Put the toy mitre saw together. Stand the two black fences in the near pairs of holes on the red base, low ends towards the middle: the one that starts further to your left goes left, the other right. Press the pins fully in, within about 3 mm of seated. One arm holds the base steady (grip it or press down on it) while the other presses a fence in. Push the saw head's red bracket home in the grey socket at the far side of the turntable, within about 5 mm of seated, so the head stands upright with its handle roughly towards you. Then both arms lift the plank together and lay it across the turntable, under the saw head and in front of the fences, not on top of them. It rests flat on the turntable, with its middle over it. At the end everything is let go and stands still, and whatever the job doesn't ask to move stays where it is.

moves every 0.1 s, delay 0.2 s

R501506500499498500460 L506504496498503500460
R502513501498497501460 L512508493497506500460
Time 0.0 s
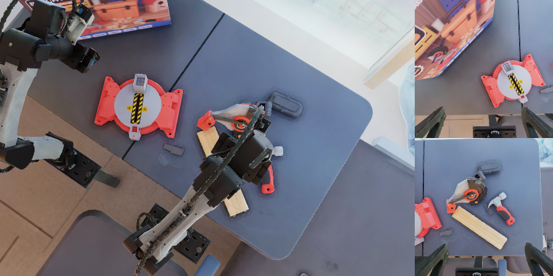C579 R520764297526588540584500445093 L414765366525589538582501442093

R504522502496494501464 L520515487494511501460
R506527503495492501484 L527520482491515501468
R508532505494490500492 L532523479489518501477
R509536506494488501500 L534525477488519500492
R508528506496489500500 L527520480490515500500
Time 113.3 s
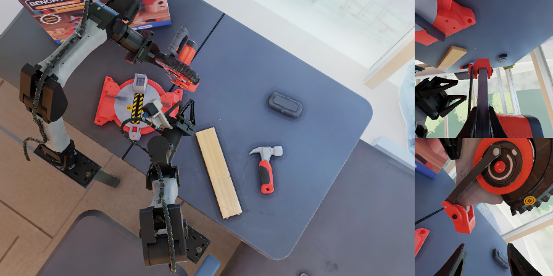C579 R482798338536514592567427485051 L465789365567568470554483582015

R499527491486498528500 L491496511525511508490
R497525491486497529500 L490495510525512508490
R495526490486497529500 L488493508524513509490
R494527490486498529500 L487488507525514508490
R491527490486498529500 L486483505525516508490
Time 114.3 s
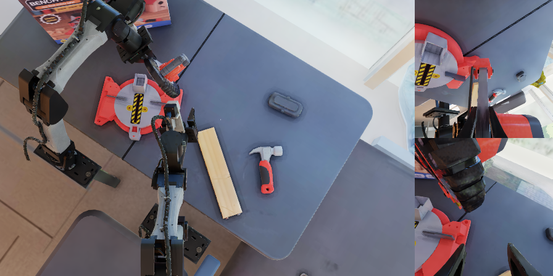C579 R478805335512542590598482495051 L456791368541590488584467544015

R481523494486502529500 L479479492519521510490
R479525495485502529500 L478479492518521511490
R478528495484502529500 L477481492517521511490
R475529495484502529500 L476482492517521512490
R480523495486501521500 L481484495514515508490
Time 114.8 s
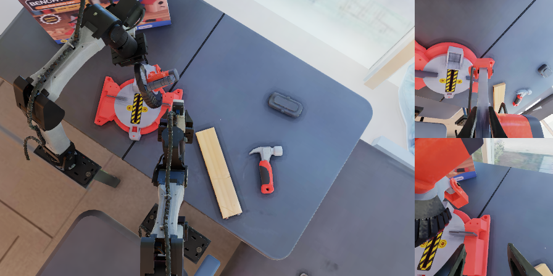C579 R472809335498551586599515493051 L450788363527596495595474515015

R482521495487501519500 L480487498513512508490
R484518495488501518500 L480491500511511507490
R484519495488501517500 L480494500511510507490
R487517495490501513500 L483496499508508506490
R490516496491500510500 L486497502507504505490
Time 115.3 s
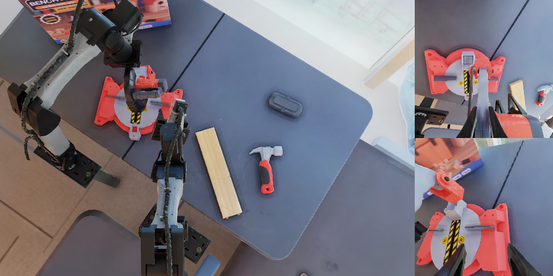C579 R465813335487556582592538490051 L445785361519598501598481494015

R492516497492500508500 L490498504506502503490
R493517497493500507500 L490500505505500503490
R493517497493500506500 L491499506505500502490
R493517496493500506500 L491498507505499501490
R494518495493499505500 L492497507505499501490
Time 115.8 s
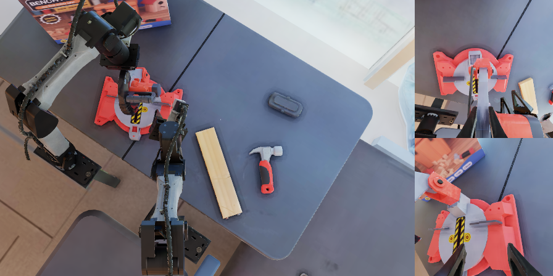C579 R462816335482557580588546487051 L442787360516599501598484489015

R496517494493499504500 L492496506505499501490
R497516493493499502500 L493495506505498501490
R498515492493499501500 L494495505505498501490
R499516491493499501500 L493495505505498501490
R499516491493499501500 L493495505505498501490
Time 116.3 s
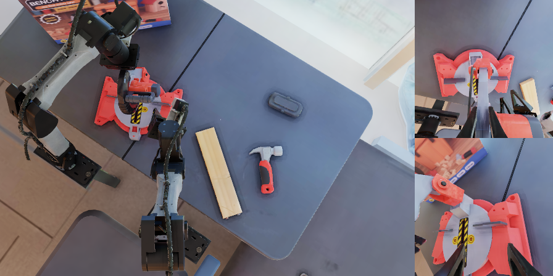C579 R461816336480556581586549487051 L442788361516599501598484488015

R499516491493500501500 L494495504505498501490
R500514492494500500500 L496496504503498500490
R501511493495500500500 L498499502
R501507496497500500500
R501503498
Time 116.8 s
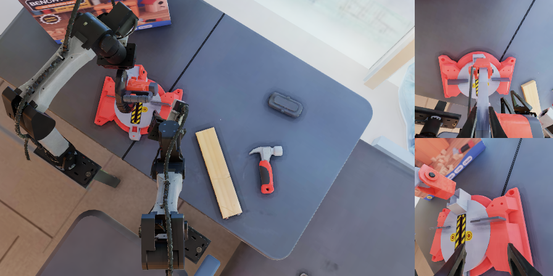C579 R461819334479559578586550486051 L440786362515599506598485488015

hold
hold
hold
hold
R500502500500500500460 L501502499500501501490
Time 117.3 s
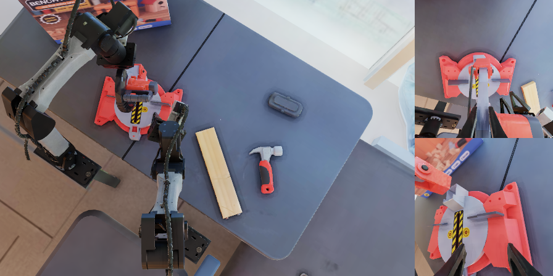C579 R461820334479561577586549485051 L440786362515599506598486489015

R500505500500500500460 L501504498501501501490
R500508499500500500466 L501506497
R500508500501500500487 L500506497503501502490
R499505502503500500500 L501504498503501501490
R499503504504500500500 L502504498503501500490
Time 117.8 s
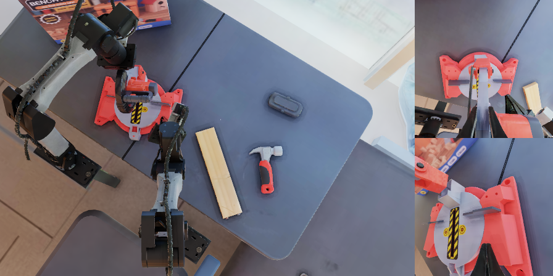C579 R461824332479563574586549483000 L439789362513599505599487490015

R500502505505500500500 L502503497
R500501505505500500500 L502502496
R500498506505500500500 L502499496
R500501504503500500500 L502498496
R500504503 L501498496
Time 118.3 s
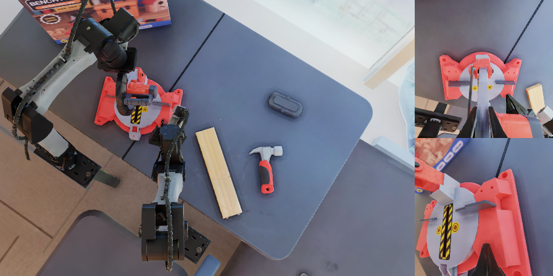C579 R461827332478562576586549484000 L439791361513599507599488489015

R500506502 L501498496
R500509501 L502498496
R501509499 L502498497
R501509497 L501498497
R501509496 L501498497
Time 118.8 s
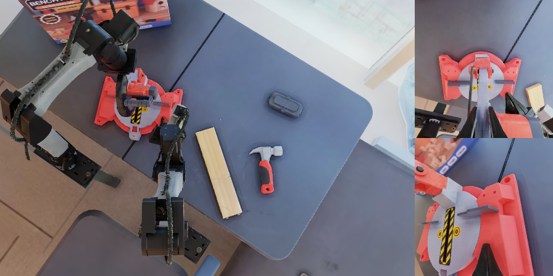C579 R460827334478558578585550487000 L439791360513599507599488489015

R501509495497501499500 L501498498
R501509495497501499500 L501498498
R501509495497501499500 L501499498
R501509495497501499500
R500508495497501499500
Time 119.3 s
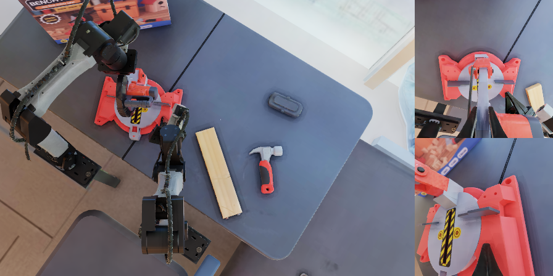C579 R460827334478558579585550487000 L440791360513599508599488489015

R500508495496500499500
R501508496496500499500
R501508496496500499500
R500508496496500499500 L499501501
R500508496496500499500 L498501501499501500490
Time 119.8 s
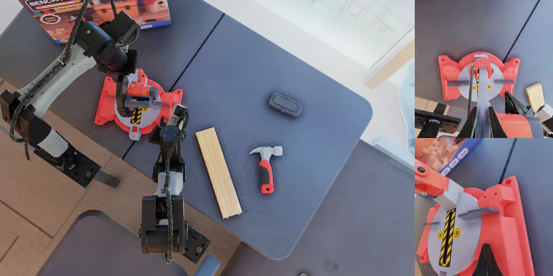C579 R460827334478557579585550487000 L440791360513599508599488488015

R501508496496500499500 L498504501
R501508496496500499500 L498506501
R500508496496500499500 L499508500
R500508496496500499500 L499509501499502500490
R501508496496500499500 L499510501
R500508495496500499500 L500510502
R500508496496500499500 L500508502
R501508495496500499500 L500505502
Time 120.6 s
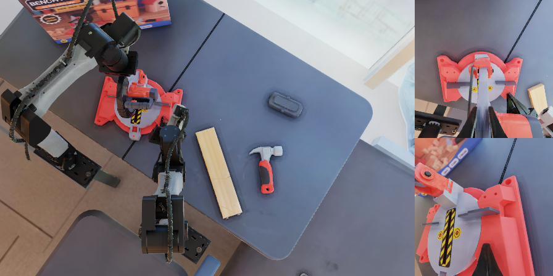C579 R460827334478557579585550487000 L440794360513599508599488487015

R501508495496500500500 L499502502
R501508495496500500500 L497502502
R500508495496500499500 L495501502
R500508495496500499500 L494501502
R501508495496500500500 L493501502
R501508495496500500500 L494500502
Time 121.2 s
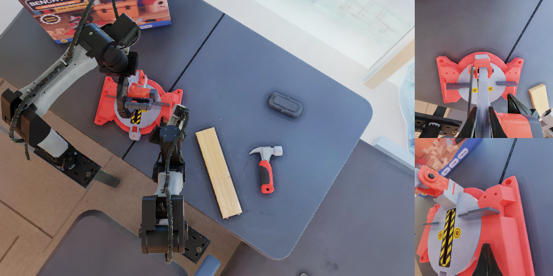C579 R460827334478557579585550487000 L439794360513599507598488487015

R501508495496500499500 L495500502
R500508495496500499500 L496501502
R501508495496500499500 L497501502
R501508495496500500500 L497501502
R501508495496500499500 L497501502
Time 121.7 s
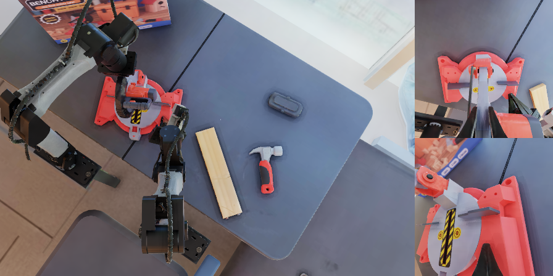C579 R460827334478557579585550487000 L439794360513599507598488487015

R500508495496500499500 L498501501
R500508495496500500500 L498501501
R501508495496500500500
R501508495496500499500
R501508495496500499500 L503501502499499503490
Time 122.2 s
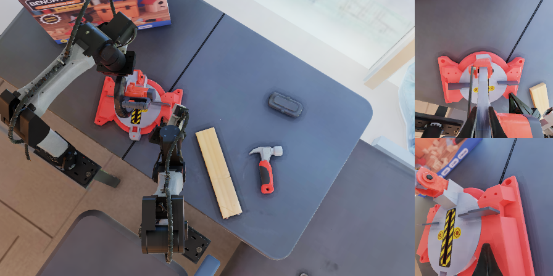C579 R460827334478557579585550487000 L438794360514599507598487486015

R501508495496500500500 L506502502498498505490
R501508495496500500500 L511503502498498508490
R500508495496500499500 L514505503498498511490
R500508495496500499500 L517507502499498514490
R501508495496500499500 L517508502499498514490
R501508495496500500500 L509509502499498508490
R500508495496500500500 L500509503498498501490
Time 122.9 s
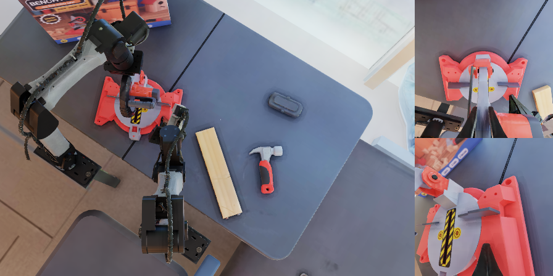C579 R460827334478557579585550487000 L442796361502600505599498486015

R500508495496500500500 L501509502499498500490
R501508495496500500500 L504510501499498502490
R501508496496500500500 L507506500500499503490
R500507496496500500500 L505507500501499502490
R500507496496500500500 L503508499502499500490
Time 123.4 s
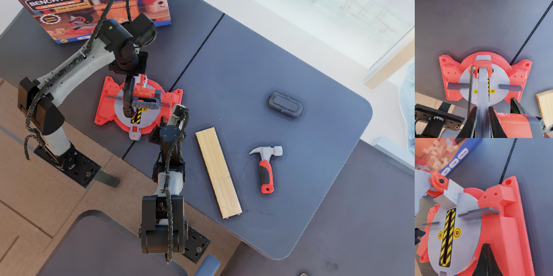C579 R460827334478557579585550487000 L442798361500600504599501488015

R501507496497500500500 L503505498
R501507496497500500500 L503502497503499501490
R501507496497500499500 L504502499
R500508495496500500500 L504502499
R501508495496500500500 L503502499
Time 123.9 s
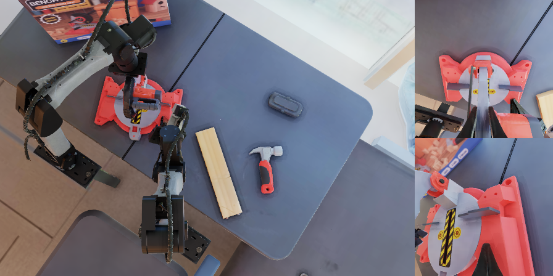C579 R460827334478557579585550487000 L443798360500600506599500488015

R501508495496500500500 L503502500
R501508495496500500500 L503502500
R500508495496500500500 L502501500
R500507496496500500500 L502501500
R501507496496500500500 L502502500
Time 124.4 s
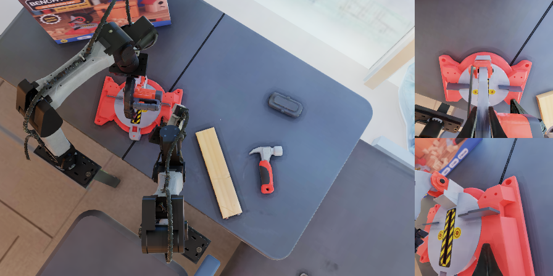C579 R460827334478557579585550487000 L443798360500600506599501488015

R501507496497500500500 L501502500
R500507496497500500500 L501502500
R500507496497500500500
R501508495496500500500
R500505497496500500500 L500501500499500500526
R499501499496500500500 L500500500499500500526
R499500500496500500500 L500499501499500500521
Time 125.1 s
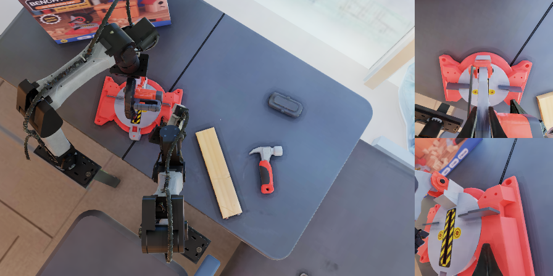C579 R460827334478557579585550487000 L443798360499600507599502489019

R499501500497500500500 L499498501
R499499499 L500495506
R499496499 L500492510
R499489499 L502488515
R499482499 L500489518498501502500
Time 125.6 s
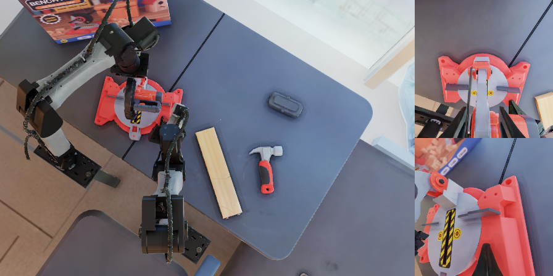C579 R460827334478558578585550486000 L444796361501600509599500489040

R502475493496504504500 L505492515498509502500
R505469491496507508500 L511494510499517502500
R507466489496511513500 L516497504500523501500
R510464492497514516500 L520499502501527501500
R511466492497516517500 L522500499501529501500
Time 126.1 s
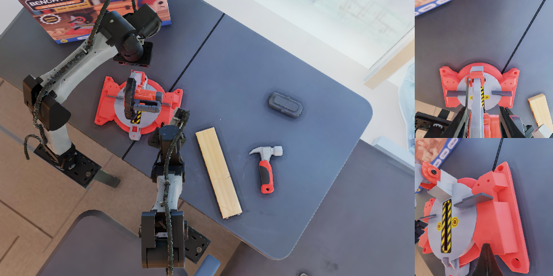C579 R461825327479567571582551476000 L448791368504599512598498481040

R512468492498516518500 L526500500502530500500
R510468491498516519500 L527500501502529499500
R510468492499515519500 L527501501503529498500
R509467492499515520500 L528501502503530498500
R508467493500515519500 L528501502503530498500
